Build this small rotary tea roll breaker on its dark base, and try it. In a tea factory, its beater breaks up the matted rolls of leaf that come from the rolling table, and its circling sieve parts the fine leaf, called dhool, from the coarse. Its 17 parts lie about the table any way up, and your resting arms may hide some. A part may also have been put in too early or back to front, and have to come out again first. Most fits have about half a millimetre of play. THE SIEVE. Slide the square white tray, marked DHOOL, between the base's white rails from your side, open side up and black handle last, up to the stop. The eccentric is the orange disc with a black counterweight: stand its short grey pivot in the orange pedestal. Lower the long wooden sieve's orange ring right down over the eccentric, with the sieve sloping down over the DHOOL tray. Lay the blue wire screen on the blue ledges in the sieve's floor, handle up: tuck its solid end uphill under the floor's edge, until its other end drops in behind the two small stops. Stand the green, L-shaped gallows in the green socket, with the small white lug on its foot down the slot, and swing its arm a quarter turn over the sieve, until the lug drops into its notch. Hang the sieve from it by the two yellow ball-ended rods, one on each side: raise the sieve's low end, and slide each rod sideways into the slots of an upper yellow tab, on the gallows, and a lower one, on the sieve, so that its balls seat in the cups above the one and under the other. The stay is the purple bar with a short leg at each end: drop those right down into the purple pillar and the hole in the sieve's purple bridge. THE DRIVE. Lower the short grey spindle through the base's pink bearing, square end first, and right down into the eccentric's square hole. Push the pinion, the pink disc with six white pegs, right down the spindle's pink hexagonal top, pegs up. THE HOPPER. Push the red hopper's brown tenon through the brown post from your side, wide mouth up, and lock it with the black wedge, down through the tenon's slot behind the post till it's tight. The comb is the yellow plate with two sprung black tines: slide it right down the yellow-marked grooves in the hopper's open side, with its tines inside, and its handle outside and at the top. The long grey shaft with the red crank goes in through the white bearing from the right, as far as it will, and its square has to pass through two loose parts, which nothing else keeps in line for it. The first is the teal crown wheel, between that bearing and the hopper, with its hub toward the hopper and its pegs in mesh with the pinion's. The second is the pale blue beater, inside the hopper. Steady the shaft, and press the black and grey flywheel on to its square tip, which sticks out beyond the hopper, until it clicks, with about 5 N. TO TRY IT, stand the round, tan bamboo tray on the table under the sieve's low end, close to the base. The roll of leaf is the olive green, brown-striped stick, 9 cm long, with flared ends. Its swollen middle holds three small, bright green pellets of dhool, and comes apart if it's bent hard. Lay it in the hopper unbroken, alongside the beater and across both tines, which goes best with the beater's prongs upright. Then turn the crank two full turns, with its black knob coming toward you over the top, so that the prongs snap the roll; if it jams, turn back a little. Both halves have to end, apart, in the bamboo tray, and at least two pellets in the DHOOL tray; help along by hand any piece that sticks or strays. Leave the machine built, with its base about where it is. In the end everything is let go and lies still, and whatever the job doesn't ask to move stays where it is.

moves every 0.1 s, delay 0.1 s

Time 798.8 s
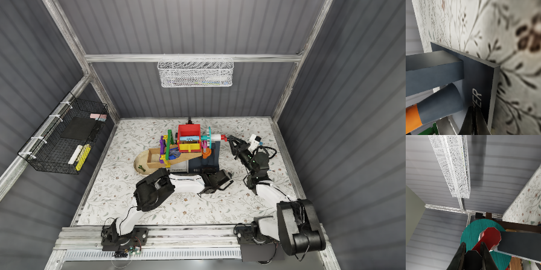C551 R532656369447486583499599516016 L508720359500561579501579439000

R499551502483500499490 L498509497496501501500
R500551501481500499490 L498509497496501501500
R500552500480500498490 L498509496496501501500
R500552500479500498490 L498510497496501501500
R500553500479500498490 L498509497496501501500
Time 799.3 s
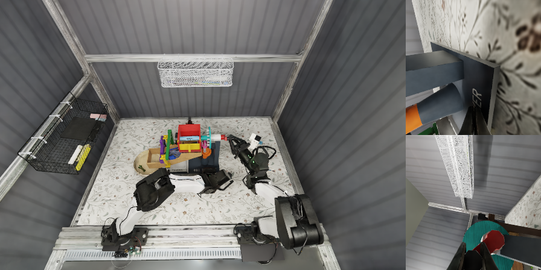C551 R531655370447482583499598520016 L508720359500561579501579439000

R500553500479500498490 L498509497496501501500
R500551501479500498490 L498509497496501501500
R499551501479500498490 L498509497496501501500
R499550501479500498490 L498510497496501501500
R500551501479500498490 L498509496496501501500
R500551501479500498490 L498509497496501501500
R500551501479500498490 L498509497496501501500
R499551501479500498490 L498509497496501501500
R499551501479500498490 L498510496496501501500
R500550501479500498490 L498509496496501501500
R500550501479500498490 L498509496496501501500
R500500500500500500490 L498510497496501501500
L498509497496501501500
R500503501 L498510496496501501500
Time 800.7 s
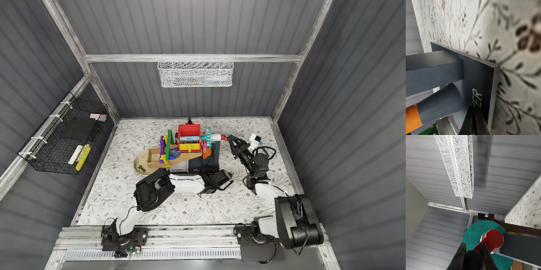C551 R532655369447482583499598520016 L508720359500561579501579439000

R500503500 L498509496496501501500
R500503500 L498509497496501501500
R500503500 L498510497496501501500
R500504500 L498509497496501501500
R500504500 L498510496496501501500
R500504500 L498509497496501501500
R500503500 L498509497496501501500
R500501500500500500490 L498509497496501501500
R500500500 L498509497496501501500
L498509496496501501500
L498509497496501501500
L498509496496501501500
L498509497496501501500
L498510497496501501500
L498509497496501501500
L498510496496501501500
L498509496496501501500
L498509497496501501500
L498509496496501501500
L498509496496501501500
L498509497496501501500
L498509497496501501500
L498510497496501501500
R500500500498500500490 L498509496496501501500
R500501499496500500490 L498510497496501501500
R500502499494500499490 L498509497496501501500
R500501500493500499490 L498509496496501501500
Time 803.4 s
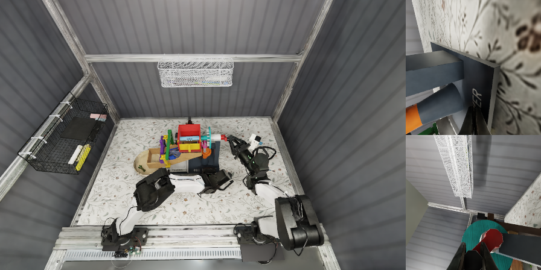C551 R532656369446485583499598518016 L508720359500561579501579439000

R500500500492500499490 L498509496496501501500
R500500500492500500490 L498509497496501501500
R500501500492500500490 L498509497496501501500
R500501500493500499490 L498509497496501501500
R500502499492500499490 L498509497496501501500
